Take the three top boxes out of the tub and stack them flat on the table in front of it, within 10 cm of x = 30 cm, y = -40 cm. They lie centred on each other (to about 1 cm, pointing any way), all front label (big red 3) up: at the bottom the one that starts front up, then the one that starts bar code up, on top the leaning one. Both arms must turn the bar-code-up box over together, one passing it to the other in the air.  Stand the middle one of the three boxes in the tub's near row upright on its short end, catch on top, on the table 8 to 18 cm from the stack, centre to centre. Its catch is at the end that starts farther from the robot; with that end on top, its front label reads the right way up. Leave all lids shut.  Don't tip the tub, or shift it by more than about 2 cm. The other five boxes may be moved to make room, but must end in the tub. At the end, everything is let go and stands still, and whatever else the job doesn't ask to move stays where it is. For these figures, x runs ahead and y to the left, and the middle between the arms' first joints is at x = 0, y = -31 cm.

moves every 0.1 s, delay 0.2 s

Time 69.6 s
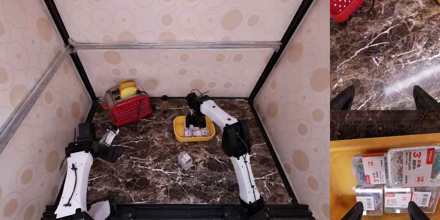C550 R543713391501599511600499501063 L437687344521587544591498460087

hold
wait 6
R506501496503501498500
R512504493505501495500
R517503491508502494500
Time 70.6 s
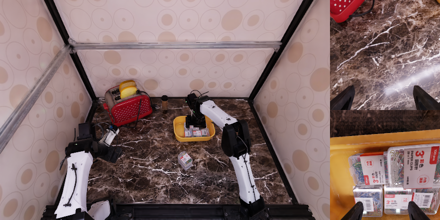C550 R543714390501600509600499501062 L437687344521587544591498460087

R517492499513503494500
R519494500514503493500
R520497501514503492500
R515502502511503493500
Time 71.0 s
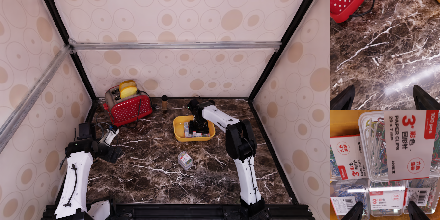C550 R548718385506599511600494500062 L437687344521587544591498460087

R511507504507503494500
R504509505505503496500
R502511504503503495500
R499512504503503497500
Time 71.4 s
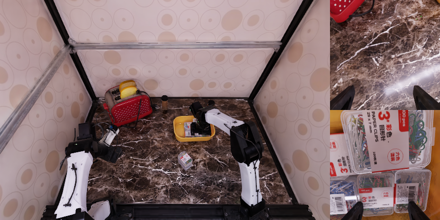C550 R551718384508598519600492499062 L437687344521587544591498460087

R496514505503503499500
R492516505502502501500
R489517505502502502500
R486517504502502502500
